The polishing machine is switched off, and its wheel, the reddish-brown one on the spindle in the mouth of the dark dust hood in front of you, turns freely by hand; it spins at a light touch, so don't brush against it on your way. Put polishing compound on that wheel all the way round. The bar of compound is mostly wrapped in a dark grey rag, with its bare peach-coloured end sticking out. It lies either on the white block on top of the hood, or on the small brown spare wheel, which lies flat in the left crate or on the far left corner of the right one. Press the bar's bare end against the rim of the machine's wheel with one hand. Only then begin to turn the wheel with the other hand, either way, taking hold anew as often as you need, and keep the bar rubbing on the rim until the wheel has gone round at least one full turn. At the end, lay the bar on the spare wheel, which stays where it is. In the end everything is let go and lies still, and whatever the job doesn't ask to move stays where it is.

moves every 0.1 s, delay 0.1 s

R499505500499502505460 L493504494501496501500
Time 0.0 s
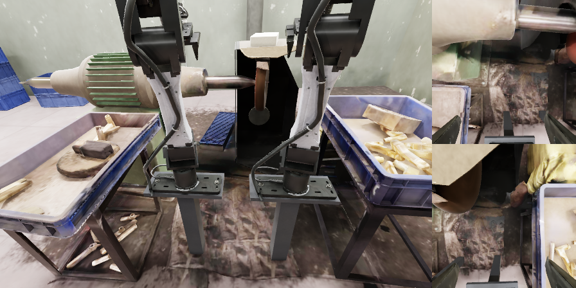C533 R566533418505589544599500488092 L470532429507588547599499488092

R498509499499503510460 L486509488502491501500
R496515499498505516460 L477512480504486502500
R494518500498506521460 L470510474506481503500
R493512501500505517460 L477505480506485503500
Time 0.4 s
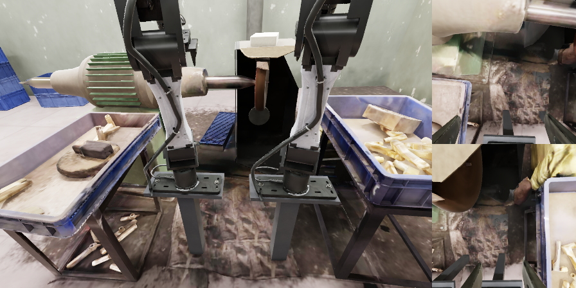C533 R566536417499591542599508485031 L466536425503588548600499495092

R491512502500505519479 L476507481505484503500
R491512502500506521500 L472511480505482503500
R493510502500505518500 L475511482504484502500
R492510504501505519500 L475509480505484503500
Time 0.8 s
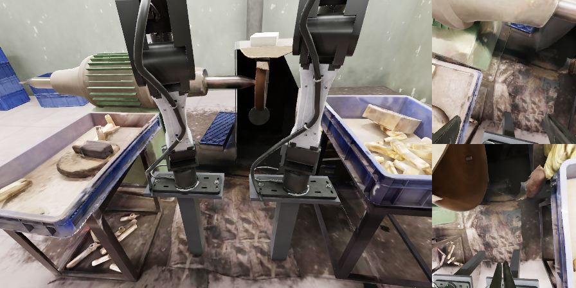C533 R565541416486590540595524479000 L458540418493586551599502512092

R492510506501506521500 L472511479505483503500
R494508506501505518500 L476510481504485502500
R495507511501505520500 L475510480505484503500
R496505515502506521500 L473512479505483503500
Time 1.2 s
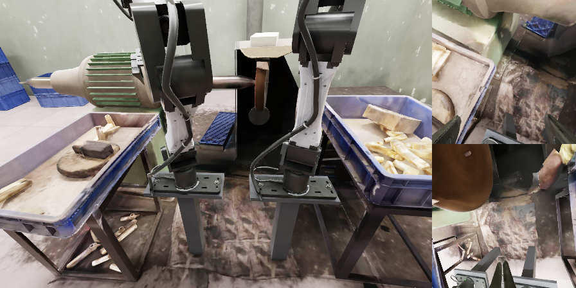C533 R564546417473588539588539473000 L451544411482584552596503527092

R496504514502505518500 L478510481504486503500
R497503516503505520500 L477510480504486503500
R498502519503506521500 L473512479505484504500
R499501517503505518500 L478510482504487503500
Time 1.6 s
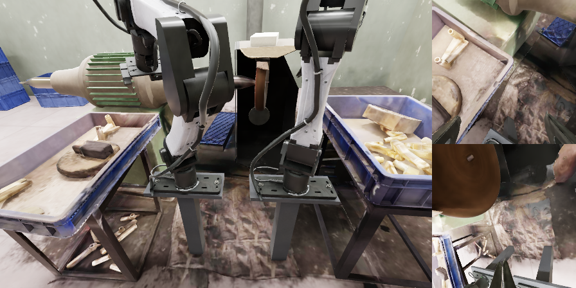C533 R564549420460582540578554469000 L442549404471581551589504545092

R497502519503505520500 L479511481504488503488
R497501520503506522500 L476511479505486504488
R498500518503505519500 L481511483503489502493
R496502518502505520500 L481511483504490502500
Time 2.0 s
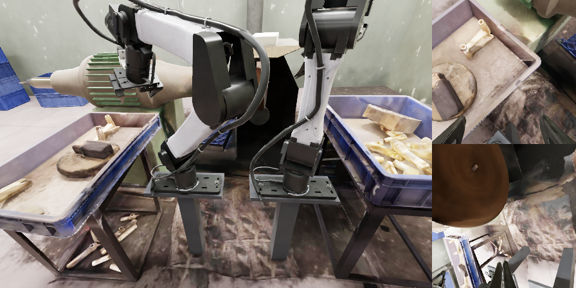C533 R564551425448574543566567465000 L434553396458578547579505561081

R493502519503505522500 L477512482505488503500
R494501516503505519500 L482511484504490503500
R491503516503505521500 L482511484504490503500
R488503517503505522500 L478512481505488504500
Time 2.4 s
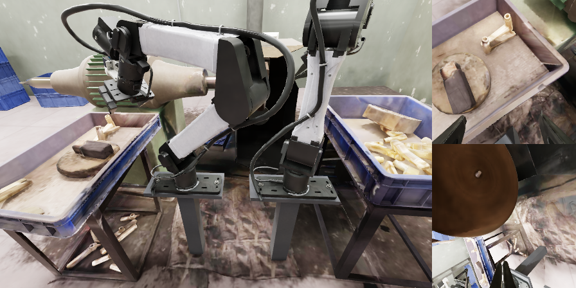C533 R563554430438564545552577463000 L427558390450575542569505573080

R489502514502504520500 L482510484504490503500
R485503514501504522500 L482512483504490502500
R484502515503503522500 L480511484505489503500
R483501513502503521500 L482511484504490503500
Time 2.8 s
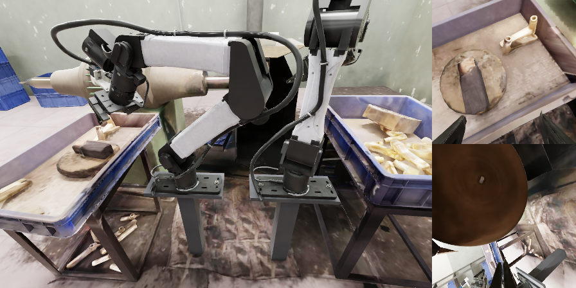C533 R560557434430552549537585462000 L419562383441572537556504582080

R484501512501502520500 L485509487504492502500
R486499511501502518500 L486507489504492502500
R487498510501502517500 L488507490504493502500
R488498508501501516500 L490508492503494501500
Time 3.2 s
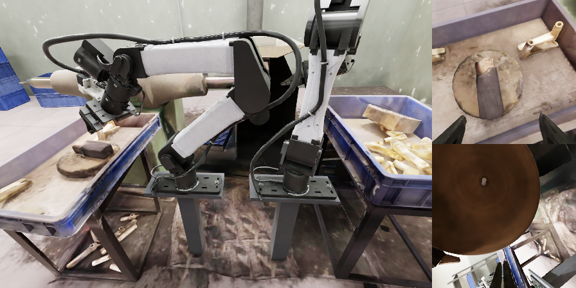C533 R557560437425541552523590463000 L414565378435569532547503588080

R490497506500501513500 L492506494503495500500
R492497506501501511500 L493504496503496500500
R492497506501501510500 L493504495503496500500
R492497505500500510500 L493504495503496501500
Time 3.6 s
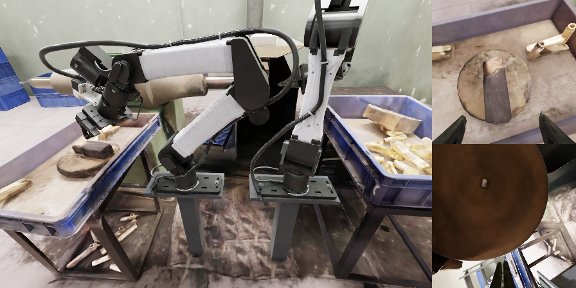C533 R555561439422534553514592463000 L411567376433569529542503591080

R492496504500500510500 L493504495503496501500
R493497504501500510500 L494504496503496500500
R494498503500500509500 L495503497503496500500
R494496502500500507500 L497502499503497500500
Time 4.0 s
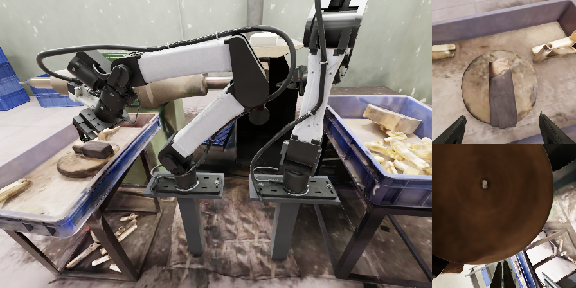C533 R553562440421529554509593463000 L409568374432568527539502592080

R495496502500499505500 L498500499502498501500
R496496501500499505500 L498500499
R496495501501499504500 L498499499
R497495501501499504500 L499499499
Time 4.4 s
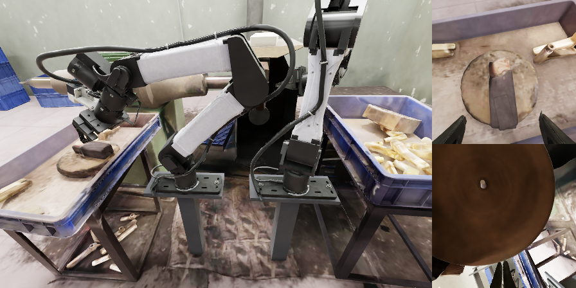C533 R553562440421528554507592462000 L409569374432568527538502592080

R497495501501499504500 L499499499
R497495501501499503500 L499499499
R497495502502499503500 L498499499
R497495502502499503500 L498499499
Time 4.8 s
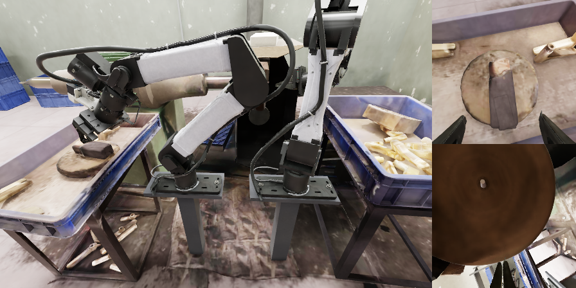C533 R553562440420528554506592462000 L409569374432568527538502592080

R497495502501499503500 L499499499
R497495502501499503500 L499499499
R497495502501499503500 L499499499
R497495502502499503500 L499498499
R497495502502499503500 L499498499
R497495502501499503500 L499499499
R497495502501499503500
R497495502502499503500
R498495502502499503500
R498495502501499503500
R498495502501499503500
R498495502502499503500
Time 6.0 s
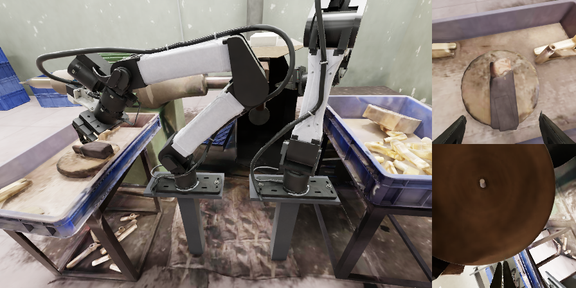C533 R553562440420528554506592462000 L408569374432568527537501593080

R498495502502499503500
R498495502502499503500
R498495502502499503500
R498495503502499503500
R498495502502499503500 L494509502501498500500
R498495502502499502500 L488518504501496500500
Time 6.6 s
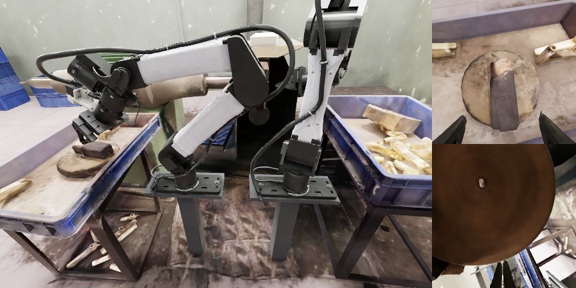C533 R553562440420527554505592461000 L408569374431567527537501593080

R498495502 L492517503500496498500
R498495502 L494522503499496496500
R498495502 L492519502499496498500
R498495502 L493519502498496498500
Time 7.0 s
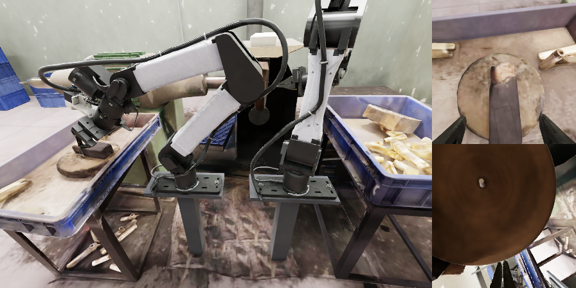C533 R553562440420527554505592461000 L404573375429566526534499594080

R499495502 L495518502498497497500
R499496502 L496514502498498499500
R500496502 L496512502
R500497502 L498510502
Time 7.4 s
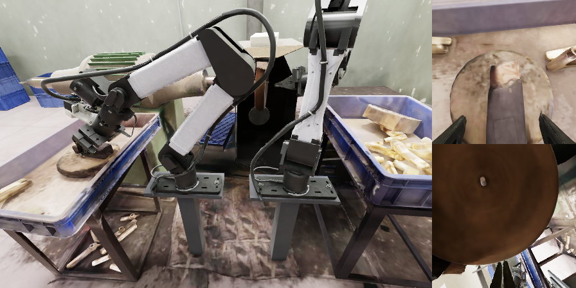C533 R552562440419526553504592462000 L402579375430567524531499595080

R501497502 L498509502
R501497502 L498510502
R501497502 L498510503
R501497502 L499510503
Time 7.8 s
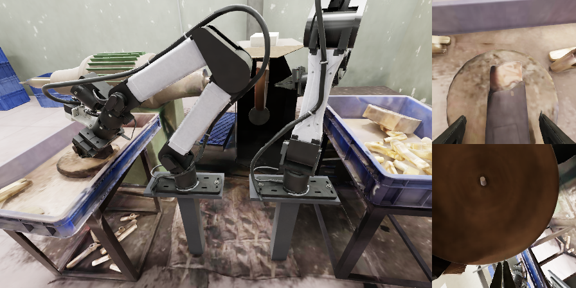C533 R552562440419525553504592462000 L401581376429567523530499595080

R501497502 L500507503
R501497502 L500504502
R501497502 L500503502
R501497502 L500502502
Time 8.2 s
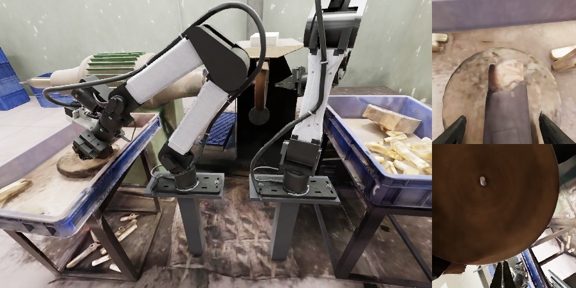C533 R552562440419525553503592462000 L400583376430567523530499595080

R501497502 L501502502
R501497502 L501502502
R501497502 L501502502
R501497502 L501502502
R500498501 L501502502
L501502502
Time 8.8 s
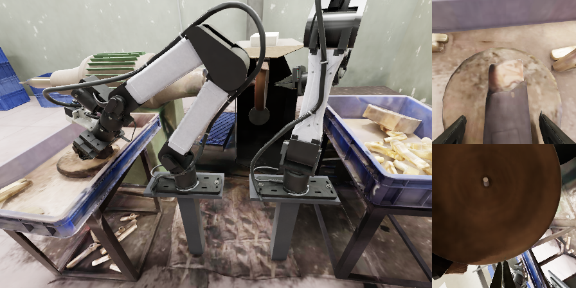C533 R552561440419525553504593463000 L400583376430567523530499595080

L500502501
hold
hold
hold
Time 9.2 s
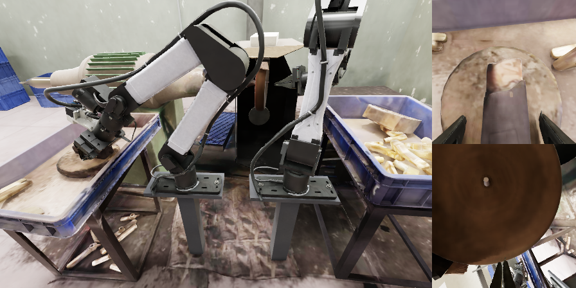C533 R552561440419525553504593463000 L400583376430568522530500595080

hold
L500500500500499500460
L500499500500499500460
L500499500500499500460
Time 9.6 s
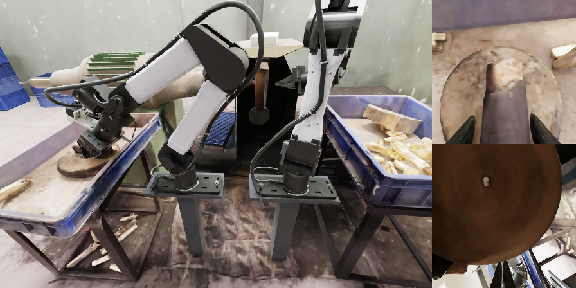C533 R552561440419525553504593463000 L400583376430568522530500595050

L500499499500499500460
L500499499500499500460
L500499499500500500460
L500499499500500500460
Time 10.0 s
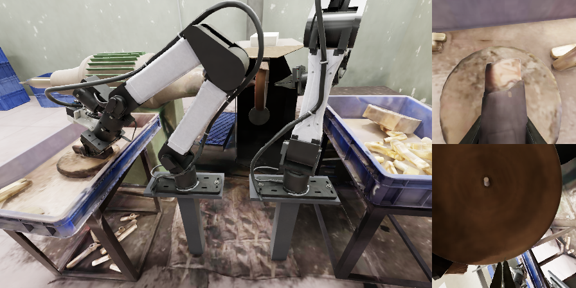C533 R552561441419525553504593463000 L400584376430568522530500595041

L504488498
L509477498
L516467501500504500490
L518459505500508502490
L521456513501515504490
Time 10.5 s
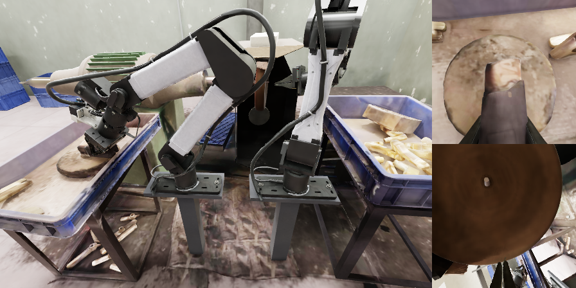C533 R552561441419525553504593463000 L407582375436574521530500595041

L523453520501521507490
L513458519502519509490
L519463522502521507490
L526467523502524504490
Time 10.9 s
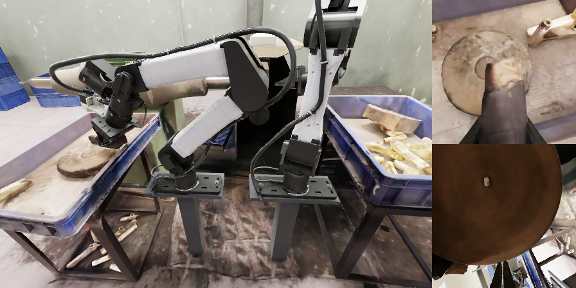C533 R552561441419525553504593463000 L415576377440575528543500590041

L520467521503520505490
L519461522504522508490
L525462523503523507490
L521467520503520506490
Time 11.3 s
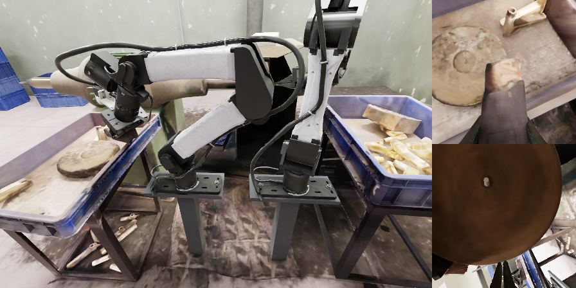C533 R552561441419525553504593463000 L424573382450578538559499581041

L523465522504521507490
L528464522504523506490
L523468519504519505490
L524469520505520506490
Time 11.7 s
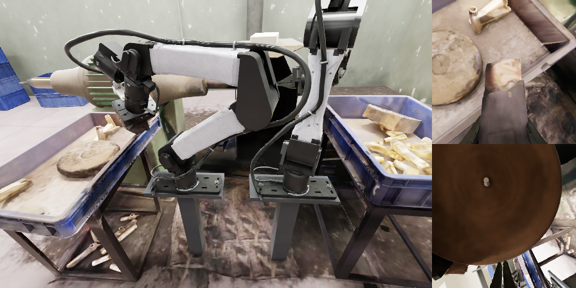C533 R552561441419525553504593463000 L434568387459579546574499567041

L530471521505522505490
L526474518505518505490
L527474519507519505490
L532476519507520504490
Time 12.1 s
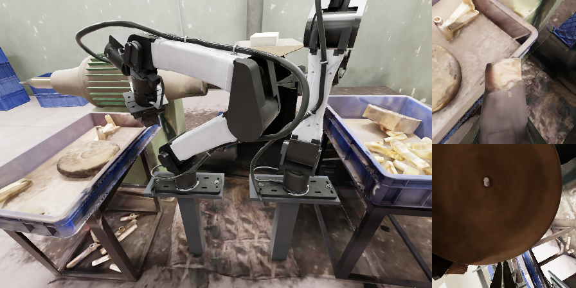C533 R552561441419525553504593463000 L443566392470579553586499551041

L527478515507516504490
L528478515507515503490
L531478515507516503490
L525478512507512502490
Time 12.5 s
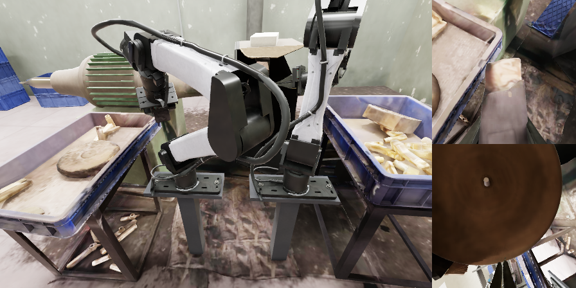C533 R552561441419525553504593463000 L455565397485578561597499526041

L524478512508511502490
L528477515508513502490
L523477514508511501490
L523478514508510500490
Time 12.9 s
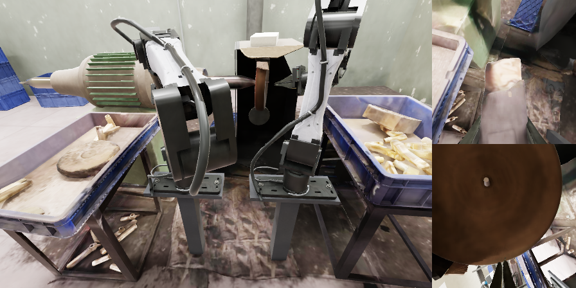C533 R552561441419525553504593463000 L464564400496577563600498509041

L526478516508512500490
L523479515507511500490
L525480513506511499490
L529478515507512499490
